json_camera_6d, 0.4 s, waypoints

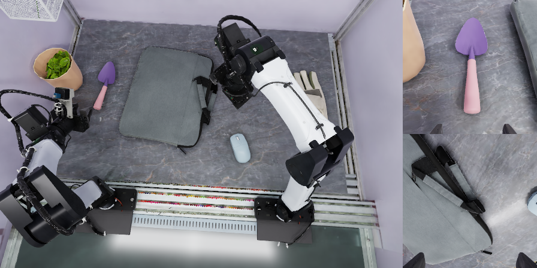R 76 -128 719, -16 14 98, 66 75 0, 80. L -412 -91 814, 16 -60 78, 98 19 -6, 54. Camera 846, 1 -31 -95
{"right": {"position": [0.076, -0.128, 0.719], "rotation": [0.736, -0.643, 0.210, 0.658, 0.753, -0.001], "gripper": 0.080}, "left": {"position": [-0.412, -0.091, 0.814], "rotation": [0.111, -0.778, -0.619, 0.980, 0.189, -0.062], "gripper": 0.054}}

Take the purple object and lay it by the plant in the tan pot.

{"done": true}
